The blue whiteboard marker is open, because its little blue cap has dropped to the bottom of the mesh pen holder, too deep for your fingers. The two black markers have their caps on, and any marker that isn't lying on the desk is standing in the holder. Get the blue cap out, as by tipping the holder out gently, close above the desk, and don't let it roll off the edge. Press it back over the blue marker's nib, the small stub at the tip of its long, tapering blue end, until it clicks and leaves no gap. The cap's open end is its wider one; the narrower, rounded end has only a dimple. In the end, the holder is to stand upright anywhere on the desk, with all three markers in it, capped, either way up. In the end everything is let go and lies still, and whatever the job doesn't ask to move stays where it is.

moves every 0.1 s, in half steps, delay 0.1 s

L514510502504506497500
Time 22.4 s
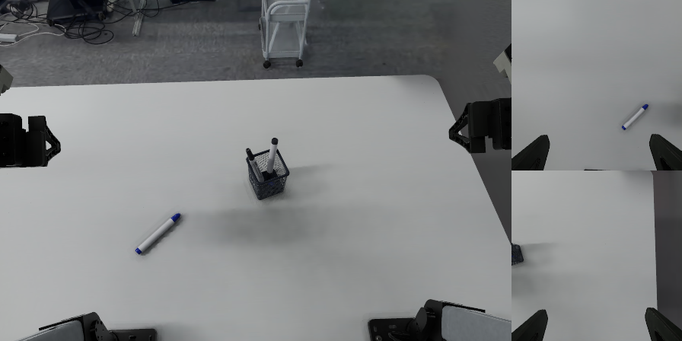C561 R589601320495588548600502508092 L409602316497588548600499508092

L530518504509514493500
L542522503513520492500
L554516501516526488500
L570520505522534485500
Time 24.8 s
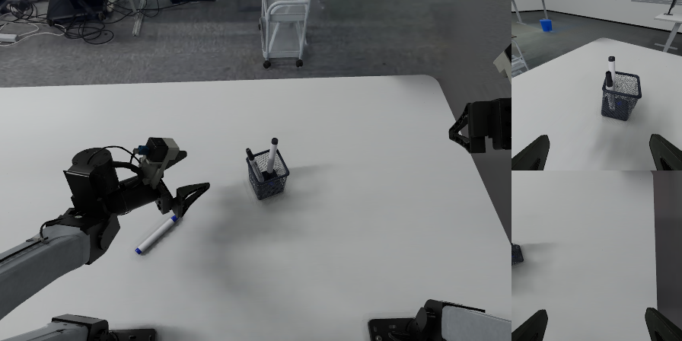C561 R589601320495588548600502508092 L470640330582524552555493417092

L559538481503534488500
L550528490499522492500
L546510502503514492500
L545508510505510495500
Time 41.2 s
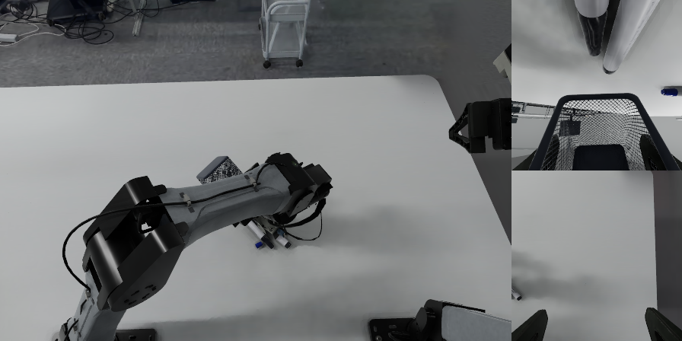C561 R589601320495588548600502508092 L486658326448571548435504424075

L483496504485506492490
L485494508487504492490
L485488508489502491490
L487488508491502491490
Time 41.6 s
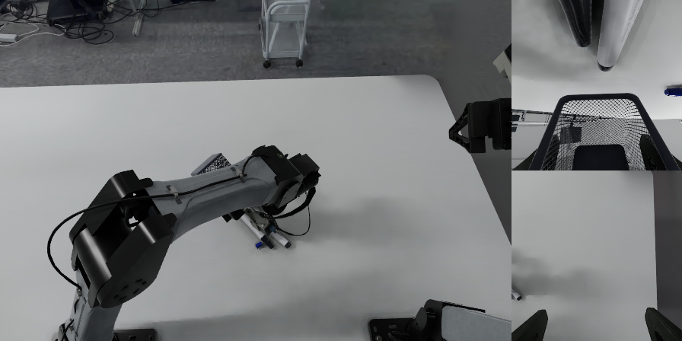C561 R589601320495588548600502508092 L483659328449573545434500425075

L492488503493502491490
L498488500493502491490
L500486496493502491490
L506490499495502493490
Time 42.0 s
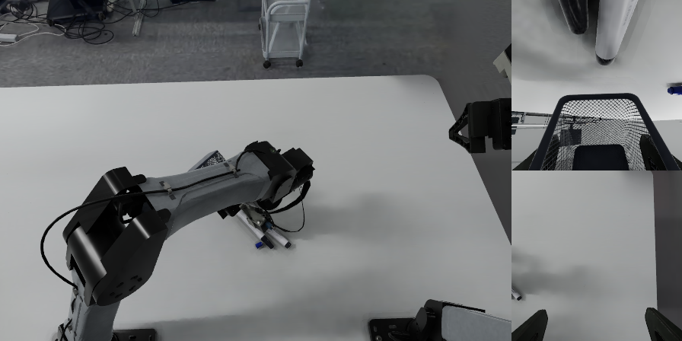C561 R589601320495588548600502508092 L482659329450574544434500425075

L508494503499502494490
L510496503
L508496503
L504494500
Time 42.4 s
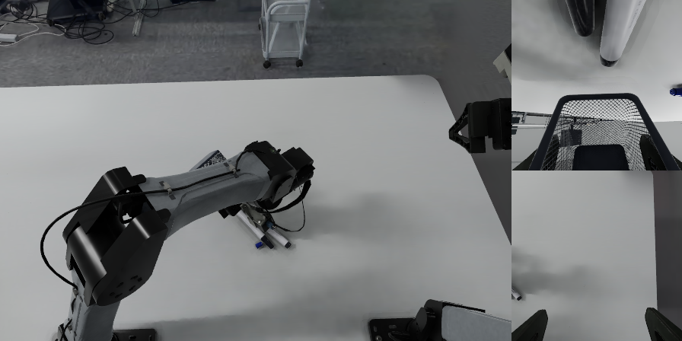C561 R589601320495588548600502508092 L482659330451574545433501425075

L504494500
L504494500
L504494500
L504494500
L504494500
L504494500
L504494500
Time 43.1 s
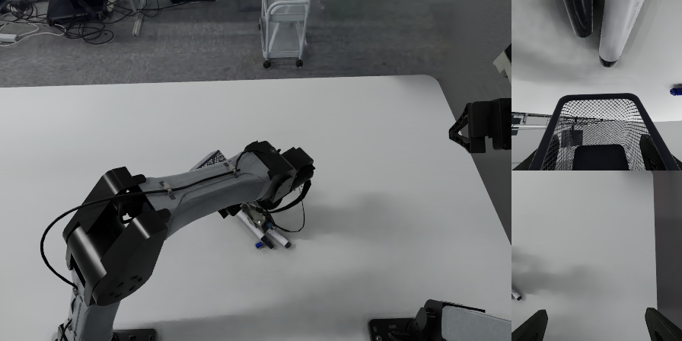C561 R589601320495588548600502508092 L482660330451575544433500426075

L504494500
L504492502
L504492502
L504492502
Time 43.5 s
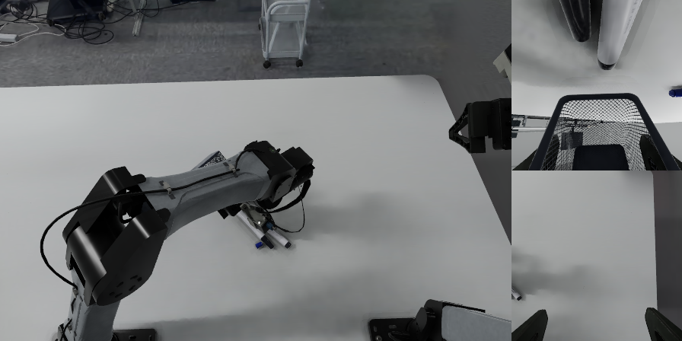C561 R589601320495588548600502508092 L482660329451576544433499426075

L504490502
L505482505497496492490
L507474507494494483490
L511466509491492475490
L510464503489492472490
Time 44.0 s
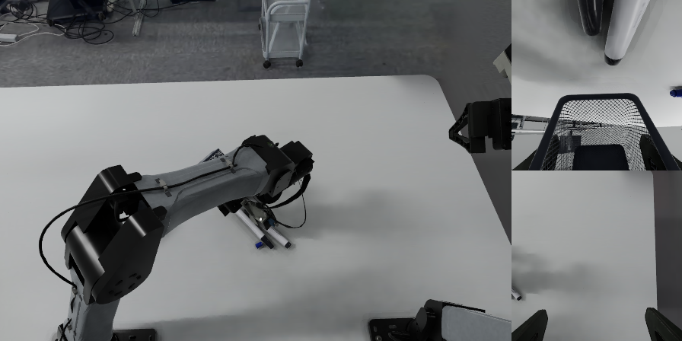C561 R589601320495588548600502508092 L483659330454579541434501424075

L514468502482490467490
L516474500476486463490
L518488502471484458490
L520500502467482458490
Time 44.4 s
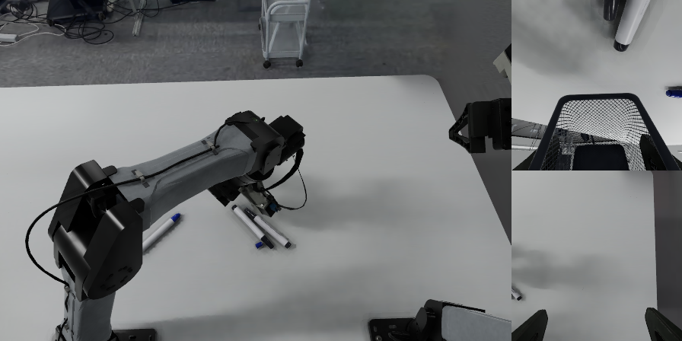C561 R589601320495588548600502508092 L483654332464588531441504420075

L522504499472484462490
L525508497476486469490
L523514495477488475490
L523516497479486475490
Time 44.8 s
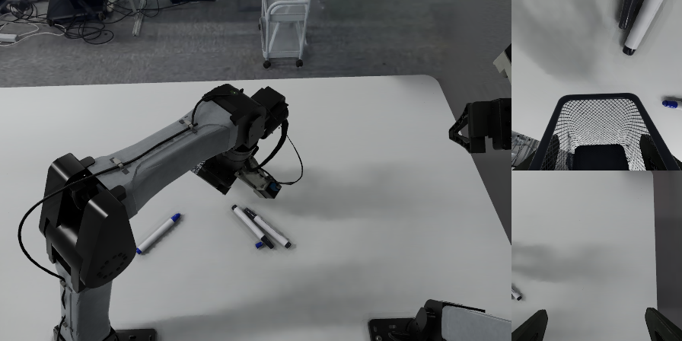C561 R589601320495588548600502508092 L484651334479596519449505414075

L522518503477482471490
L524518505474478465490
L527516511473474458490
L532512514473474454490
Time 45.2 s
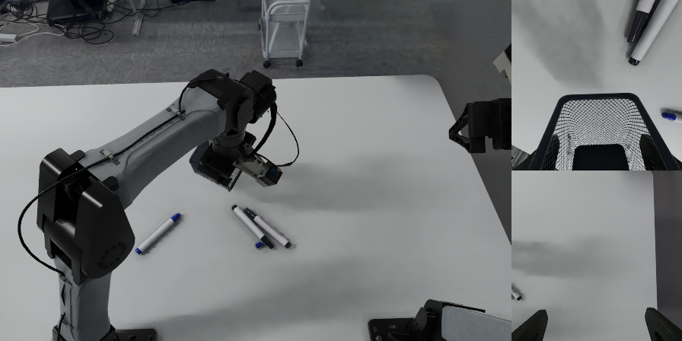C561 R589601320495588548600502508092 L485650336493599510457506410075

L537512513474474452490
L537510511474474452490
L537500507476472451490
L534492502478472449490
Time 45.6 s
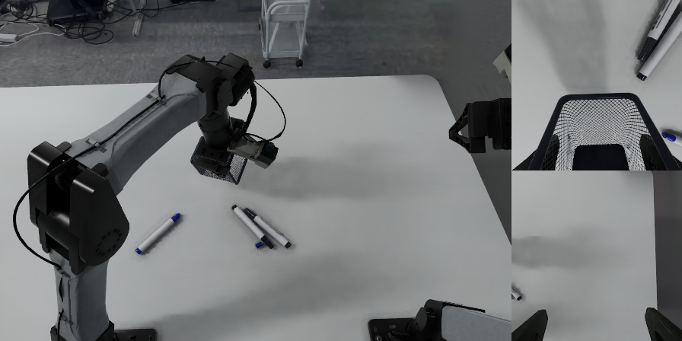C561 R589601320495588548600502508092 L486649340514599502470506405075

L536490504480472447490
L534492500478472449490
L534484500480472447490
L534478502482472447490
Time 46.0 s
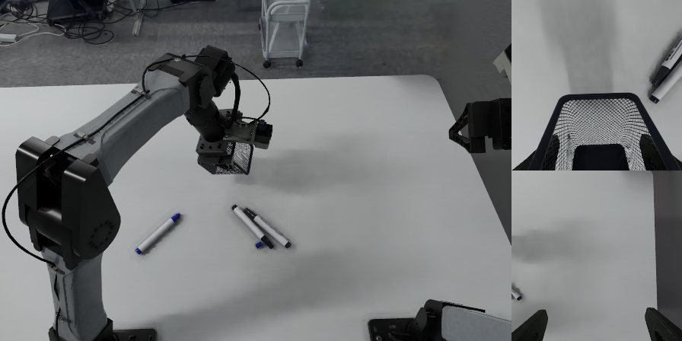C561 R589601320495588548600502508092 L489649345536593501486507401075

L532476502483472445490
L532476502483472445490
L530480500483474445490
L530480500482474447490
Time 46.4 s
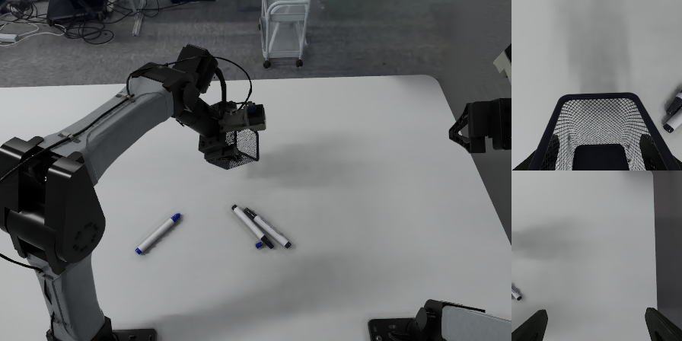C561 R589601320495588548600502508092 L492647350558581509503509400075

L528482500484474448490
L526484499484474448490
L523488497484476448490
L521492497484476450490
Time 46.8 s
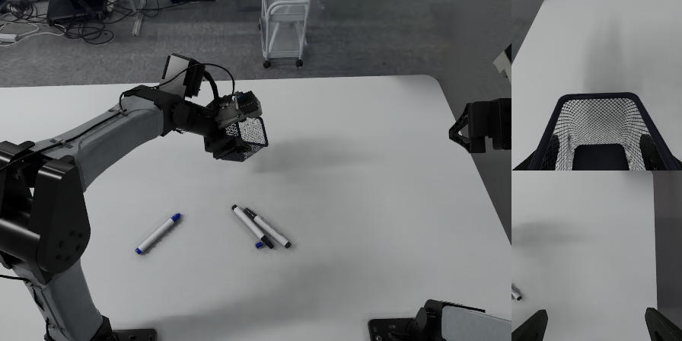C561 R589601320495588548600502508092 L495644356575563522519511402075

L519498496484476450490
L516502498484476452490
L516526498481476455490
L518550500479474459490
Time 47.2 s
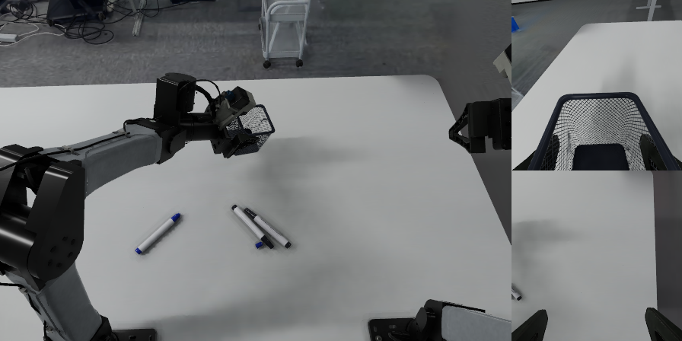C561 R589601320495588548600502508092 L497642360584542535533512406075

L518562502479476459490
L515582508477474461490
L516596500473480470490
L515596494472486480490
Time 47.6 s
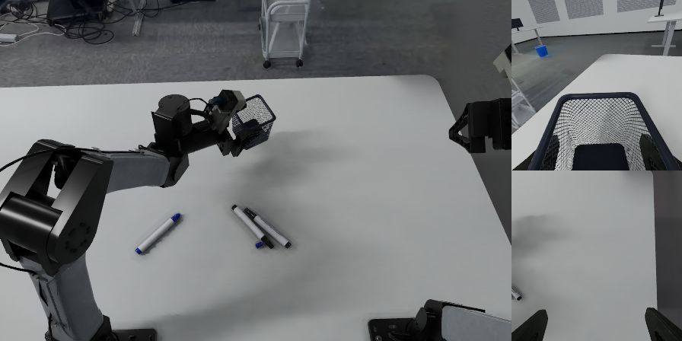C561 R589601320495588548600502508092 L498642365585515550549509413075

L513586494477492487490
L511574493483494492490
L511562489484496496490
L514558486484500498490
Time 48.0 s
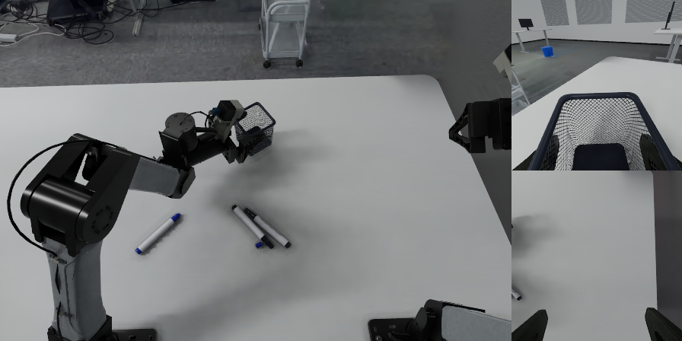C561 R589601320495588548600502508092 L498650366584510554554501416075

L514554484486502498490
L512558483486502500490
L512560481488502500490
L512546481492504501490
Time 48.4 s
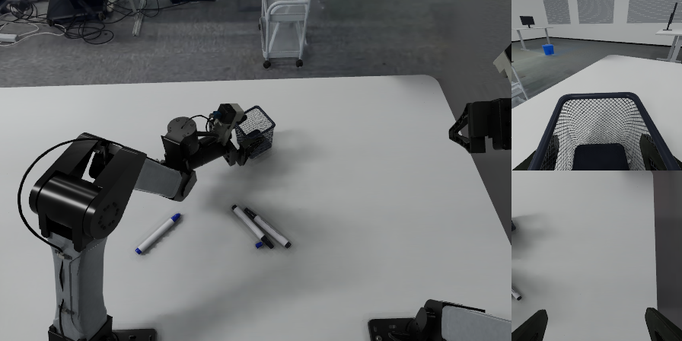C561 R589601320495588548600502508092 L498653366583510555555500417075

L512540481494504501490
L512536481492504503519
L512538481492504503519
L512538481492504503512
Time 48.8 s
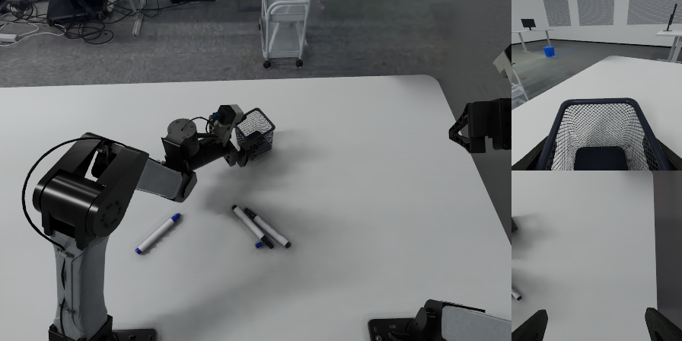C561 R589601320495588548600502508092 L498653366583508555555500417086

L512540481490504503500
L512540481490504503500
L512540481492504503500
L512540481492504503500
L512540481490504503500
L510540481490504503500
L512540481490504503500
L512540481490504503500
L510540481492504503500
L512540481492504503500
L512540481490504503500
L510540481490504503500
L512540481490504503500
L512540481490504503500
L510540481490504503500
L512540481490504503500
L500500500500500500500
hold
hold
L506502497
L504502497
L502500500
L500500500
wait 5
L480486483
L460474465502502500500
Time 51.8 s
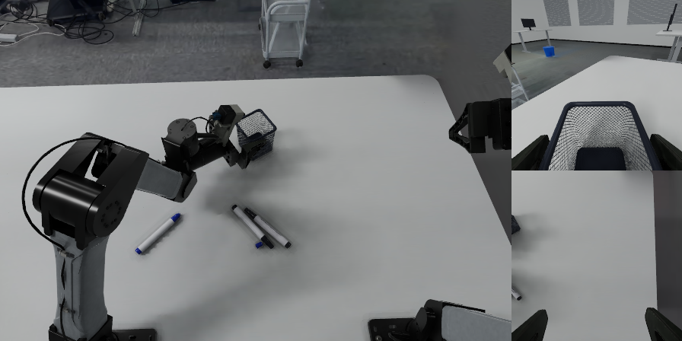C561 R589601320495588548600502508092 L498653366583508555555500417092

L451470456
L446454449
L443444442
L458436436499510512492
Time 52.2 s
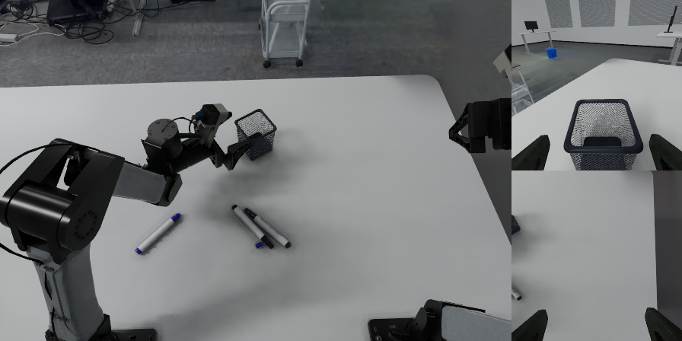C561 R589601320495588548600502508092 L489646361582508556556501417092

L476434434499516520492
L510442437510524530484
L529454445520528535484
L538478456521528539484
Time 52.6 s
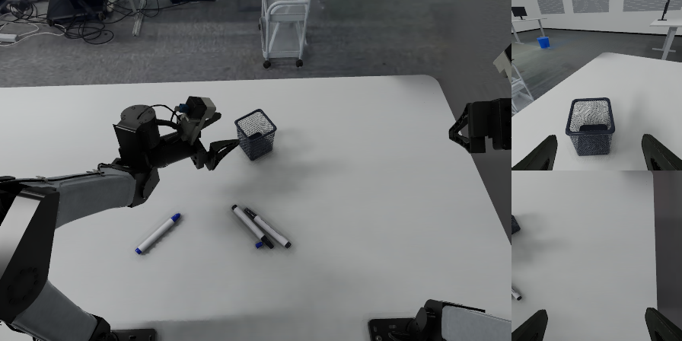C561 R589601320495588548600502508092 L484636352584521550551502414074

L541486463525526543486
L546490457525528543491
L543492459527528544500
L543494463525528543500
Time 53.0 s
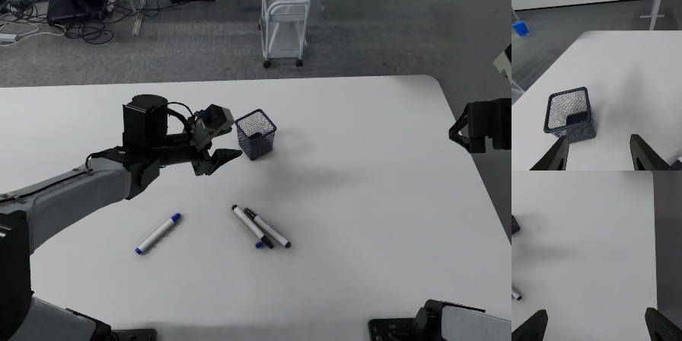C561 R589601320495588548600502508092 L490637344583540538536513408057

L541496463525526543500
L536502472522522537500
L529506481518518533500
L524514487513516528500
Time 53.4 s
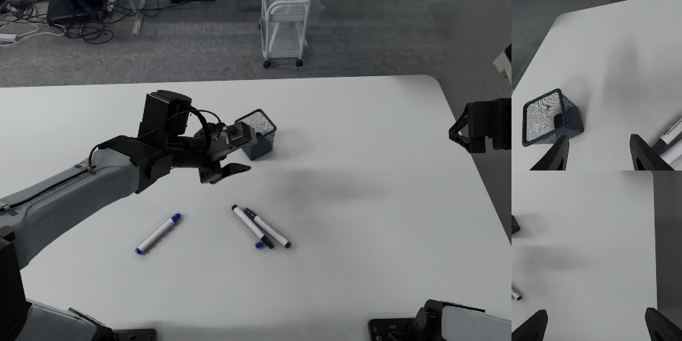C561 R589601320495588548600502508092 L495638337578556529519523405057

L524520487509516527500
L531524476506518533500
L536530466505522539500
L541530463509526543500
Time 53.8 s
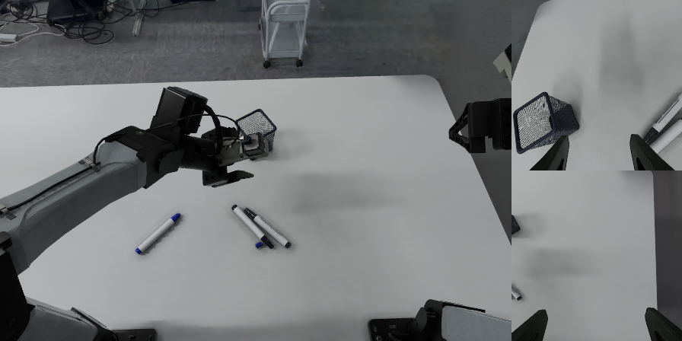C561 R589601320495588548600502508092 L498639332571567523506527404057

L539530465510526546500
L536530466510526548500
L535532466510524548500
L534532468510524548500
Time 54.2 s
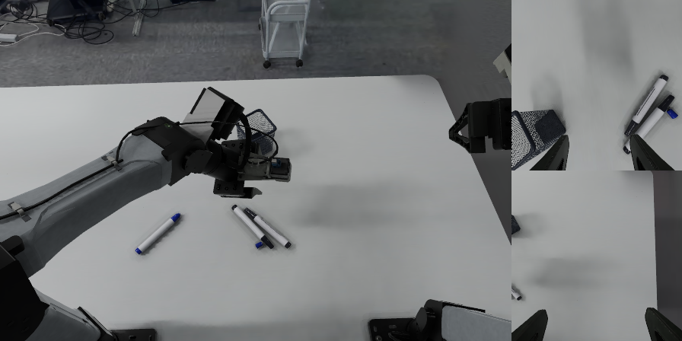C561 R589601320495588548600502508092 L504641324556582515486527405057

L533532466510524548500
L535532466508524547500
L533534466508524547500
L535534466510524548500
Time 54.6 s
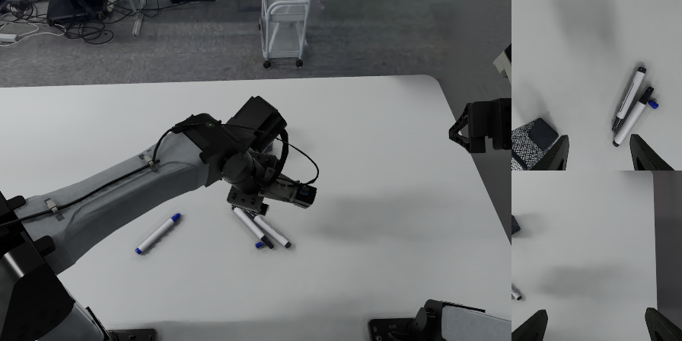C561 R589601320495588548600502508092 L509644316536593509466523409057

L533534466510524548500
L533532466510524548500
L533532466510524548500
L533536466510524548500
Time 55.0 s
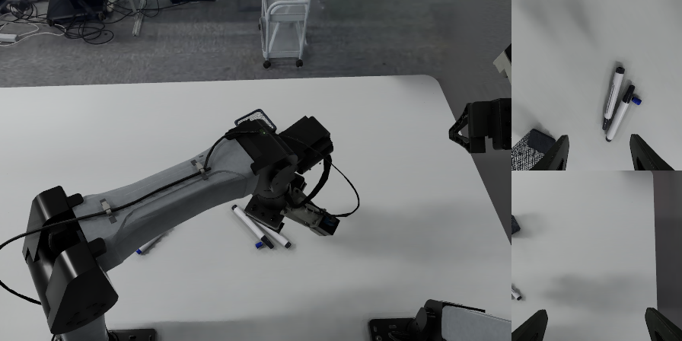C561 R589601320495588548600502508092 L514646308513599507449513415057

L533538466510526548500
L521558476507520537500
L512570487507514525500
L501572494503508521500
